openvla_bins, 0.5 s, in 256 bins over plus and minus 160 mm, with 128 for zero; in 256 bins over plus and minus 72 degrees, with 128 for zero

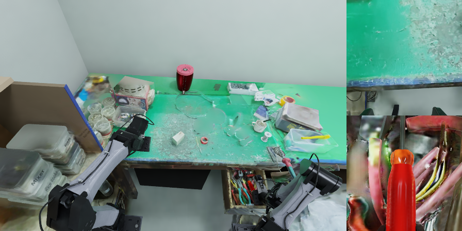R 487 463 951, -3 22 98, 99 -10 5, 25. L -156 143 793, 1 22 97, 100 7 -3, 54. Camera 868, 3 -67 -74

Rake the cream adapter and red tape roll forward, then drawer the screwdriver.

127 130 128 127 128 128 0 128 128 128 128 128 128 152
